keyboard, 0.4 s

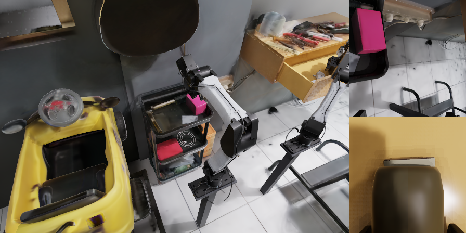R 966 735 1067, 17 89 42, 92 1 -39, 67. L 125 595 735, 33 65 68, 79 -59 18, 66. Camera 912, 0 73 68, 100 0 0

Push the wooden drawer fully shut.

R> d1 s1
